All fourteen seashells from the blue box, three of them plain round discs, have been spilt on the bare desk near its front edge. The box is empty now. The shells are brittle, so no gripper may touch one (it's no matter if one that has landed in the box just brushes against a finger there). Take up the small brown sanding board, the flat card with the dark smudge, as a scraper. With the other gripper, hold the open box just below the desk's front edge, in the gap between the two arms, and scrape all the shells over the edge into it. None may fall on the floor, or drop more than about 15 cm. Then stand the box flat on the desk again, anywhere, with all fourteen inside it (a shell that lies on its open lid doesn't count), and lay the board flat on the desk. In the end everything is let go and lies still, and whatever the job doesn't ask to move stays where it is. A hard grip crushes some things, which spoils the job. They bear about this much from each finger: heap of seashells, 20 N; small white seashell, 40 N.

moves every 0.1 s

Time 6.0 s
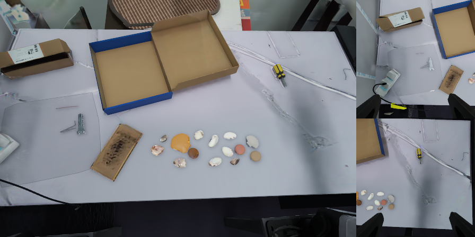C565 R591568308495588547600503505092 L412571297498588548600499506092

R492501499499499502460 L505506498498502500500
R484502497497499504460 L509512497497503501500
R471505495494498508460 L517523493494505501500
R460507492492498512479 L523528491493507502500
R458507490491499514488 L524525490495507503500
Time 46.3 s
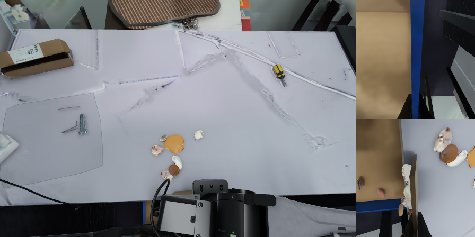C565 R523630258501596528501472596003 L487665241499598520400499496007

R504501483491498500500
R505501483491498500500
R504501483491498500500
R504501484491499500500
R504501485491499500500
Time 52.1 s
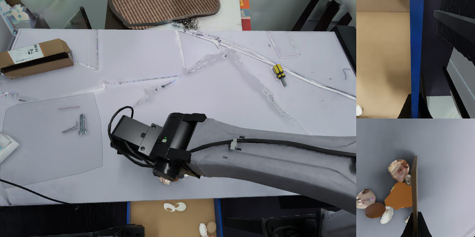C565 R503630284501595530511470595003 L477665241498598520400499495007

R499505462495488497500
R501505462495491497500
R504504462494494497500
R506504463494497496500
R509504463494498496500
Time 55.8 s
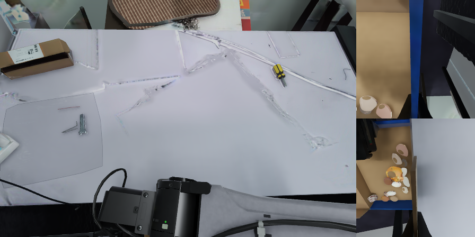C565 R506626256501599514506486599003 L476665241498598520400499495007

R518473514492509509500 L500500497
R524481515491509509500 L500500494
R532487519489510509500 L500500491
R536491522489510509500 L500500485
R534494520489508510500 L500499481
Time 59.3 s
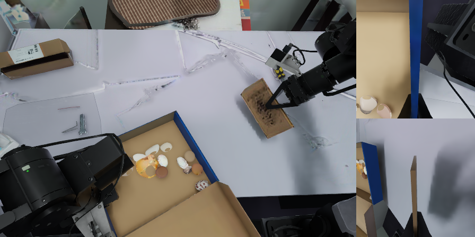C565 R566619314439578486568561539003 L464628261496600502413497451007

R490508515493517516500 L508501542497496496495
R490508515493517516500 L512502545499496495495
R490509513492517516500 L513503545499496495495
R490512513491518517500 L515506546499496495495
R491512514490519518500 L515508543499496495495
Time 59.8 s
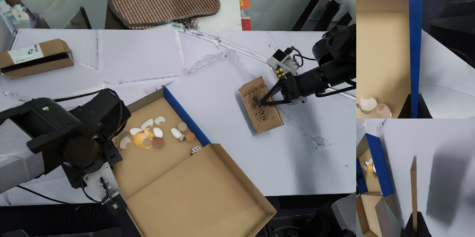C565 R565624319428569492567572519003 L463630279495600500420496440007

R491509512492517516500 L514508535499497495495
R491511512493516516500 L513512525499499495495
R490511510493515515500 L512514518499500495495
R491511509494513514500 L510514513499500496495
R491511506496511513500 L508515509498501497495
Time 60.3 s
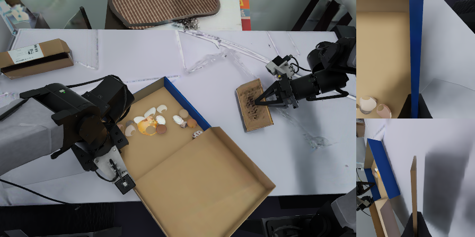C565 R564629322421561498561579501003 L465633287498600501422499438007

R492509505498509511500 L506516506498501498495
R492508503498508511500 L505516503497501498495
R493507503499507510500 L503517500497501499495
R493507502499506510500 L502517498496501499495
R493507501499505509500 L501517497495501500495
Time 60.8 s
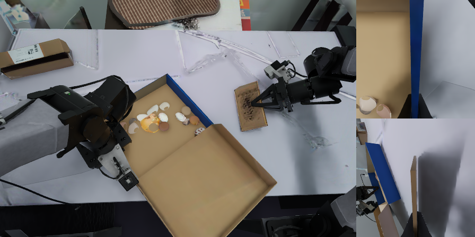C565 R563633323419558501558581496003 L466636289500600504422502438007

R493507501499505509500 L500518497495501500495
R493505500499504509500 L499517496495501501495
R494504499499504508500 L498515495494501501495
R495504498499503507500 L498513494494500501495
R495503498499503506500 L497513494494500502495
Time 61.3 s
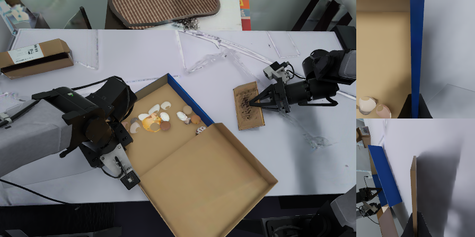C565 R562633324417556503556583494003 L467637290501600504422503438007

R496503497499502505500 L497512493494501502495
R496503497499502505500 L497512493494501502495
R497503497499501504500 L497510493495501502495
R498502498499501503500 L496507493496501502495
R499502498 L496505493496501502495
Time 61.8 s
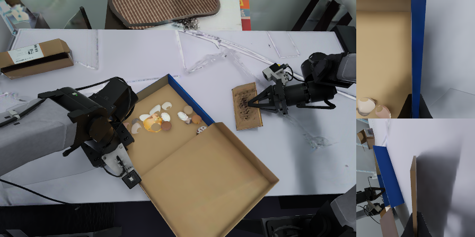C565 R561634324415552505552585493003 L467639290502600503422503438007

R500502498 L495505493496501502495
R500501498 L495504493496501502495
L495503492496501502495
L496503492497500502495
L496503492497500502495
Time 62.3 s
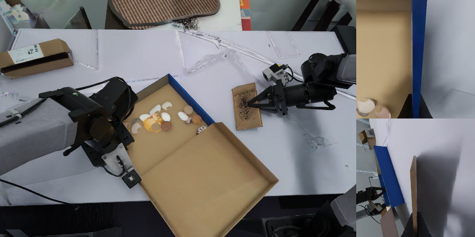C565 R561634324414551505551586493003 L467639291502600503422503438007

L496502492497500502495
L496502492497500502495
L496502493497500503495
L496501493497500502495
L495501493497500502495
L495501494497500502495
L496501493497500502495
L496501493497500502495
L496501494497500502495
L495500494497500502495
L496500494497500502495
L496500494497500502495
L496500494497500502495
L496500494497500502495
R500501499499500500520 L496500494497500502523
R500501499499500500520 L496500494497500502523
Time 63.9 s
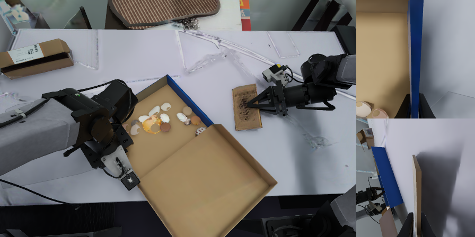C565 R561635323415552505552585492009 L466641289500600499422500438012

R500499501500500500512 L499498499500500500516
R499495504 L510492516508500495500
R499494505503500502500 L511492518509500495500
R499494505503500502500 L511492518509500495500
R503494504503500502500 L512487519509500495500
R507493504502500502500 L512482521509499495500
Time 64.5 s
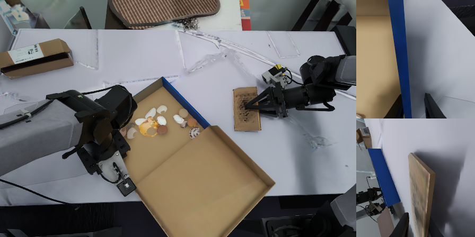C565 R561636322416553503553584490022 L464642285496600492422492438028

R518493503502500502500 L511470520508499495500
R527493504503500502500 L509459517507499496500
R531490503504499501500 L503451511506498497500
R530487499503498501500 L497448507504497498500
R521487497503497500500 L494459504503496499500
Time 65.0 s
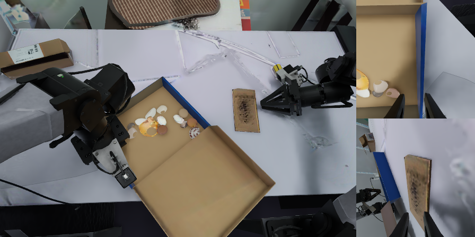C565 R572633324415552506551585489022 L465628288499600498422498438028

R518476496502496500500 L487460502502494499500
R517466495501496500500 L482459501501492499500
R515460497502497500500 L485463503502493499500
R512462496502498500500 L491471504503495499500
R507467494 L496483502503497499500
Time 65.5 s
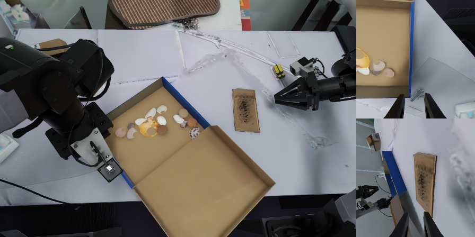C565 R577624323414550505550586488022 L460616288498600496427496432028

R505468495503497498500 L498488504503497499500
R506469498504497498500 L499488507504497498500
R506472499505498498500 L500487509505497498500
R506475499505498498500 L501488510506498497500
R505477498505499498500 L502490510506498497500
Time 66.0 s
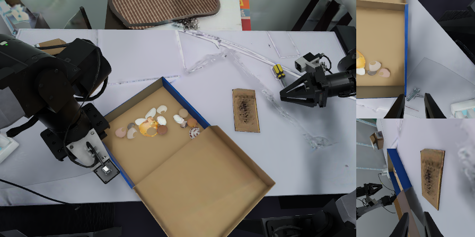C565 R578619323413550503549586487022 L458615286497600494427494432028

R505476499505498497500 L502491510506498497500
R505475499506499497500 L503491510506498498500
R505477500506498497500 L503492510506499498500
R504480499506499497500 L503492510505499498500
R504483500506499497500 L502495508504499498500
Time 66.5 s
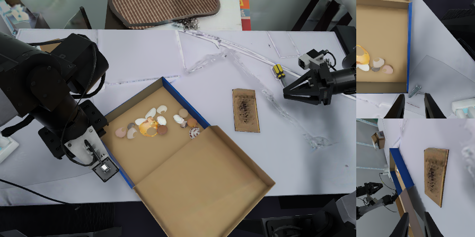C565 R579616323413550503549586488022 L459613288499600497428497431028

R504485499505499498500 L502498506503499499500
R504486499505499498500 L501500504
R504486500505499498500 L502501503
R503488501505499498500 L502501503
R502491501504499498500 L502501503
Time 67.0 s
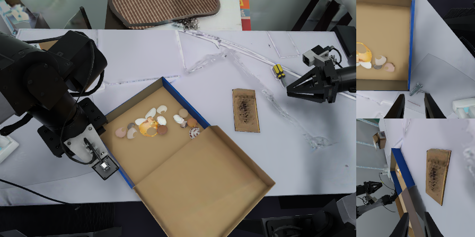C565 R580612323414551504551586491022 L459613289499600499428498431028

R500497500 L501501502
hold
hold
hold
hold
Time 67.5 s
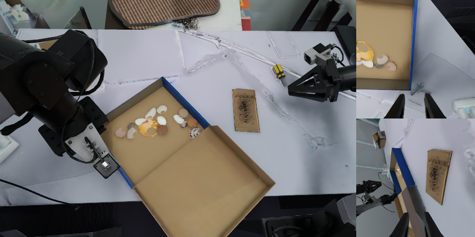C565 R580612322415552505551585492022 L459613289499600500428499431028

hold
hold
hold
hold
hold
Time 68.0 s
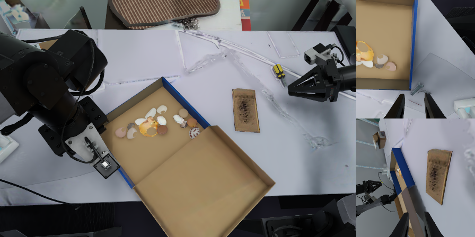C565 R580612322415552505551585492022 L459613289499600500428499430028

hold
hold
hold
hold
hold
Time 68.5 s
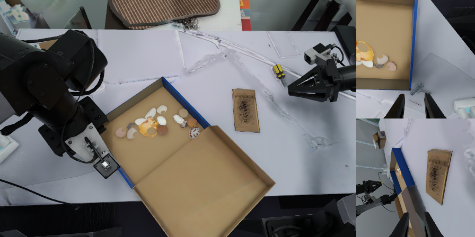C565 R580612322415552505551585492022 L459613289499600500428499430028

done
